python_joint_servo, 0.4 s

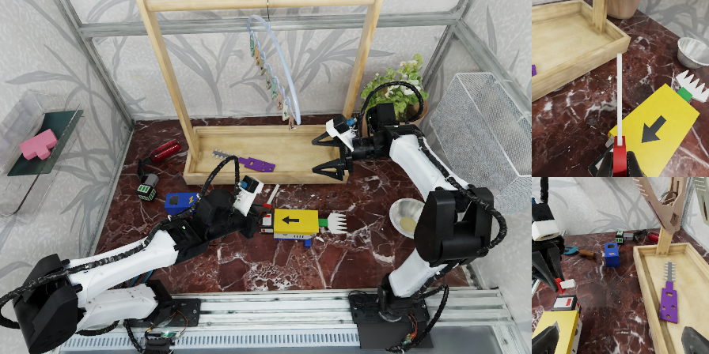R joints 3 94 77 -47 -72 -61, 337 -125 253, 8 96 -29, 99 -9 -4, 92. L joints -49 64 33 2 4 -13, 224 23 166, 51 -71 -49, -71 -67 22, 7. Camera -145 2 867, 56 1 -83, -2 -100 -3
right.servo_j([0.061, 1.642, 1.336, -0.828, -1.255, -1.066])
right.gripper.move(0.092)
left.servo_j([-0.855, 1.120, 0.583, 0.034, 0.069, -0.219])
left.gripper.move(0.007)

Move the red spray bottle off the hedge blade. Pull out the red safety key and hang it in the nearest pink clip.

right.servo_j([0.049, 1.661, 1.366, -0.465, -1.390, -0.760])
left.servo_j([-0.614, 1.331, 0.588, 0.429, 0.502, -0.020])
left.gripper.move(0.000)
